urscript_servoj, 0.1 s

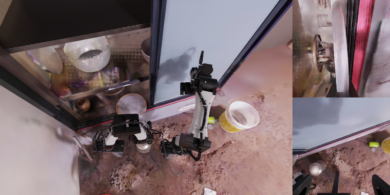R joints -13 76 99 -84 -6 -11, 272 -275 760, 49 -2 -87, -1 -100 1, 94. L joints -79 115 36 -35 -79 -26, 199 73 477, 95 26 -17, -16 -6 -98, 12. Camera -173 -33 1393, 52 2 -85, 3 -100 0
servoj([-0.2210, 1.3250, 1.7251, -1.4641, -0.0980, -0.1966]) # right
rq_move(0) # right
servoj([-1.3748, 2.0068, 0.6217, -0.6178, -1.3822, -0.4562]) # left
rq_move(222) # left

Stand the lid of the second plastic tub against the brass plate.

servoj([-1.3963, 1.9518, 0.6347, -0.8238, -1.3919, -0.5620]) # left
rq_move(255) # left
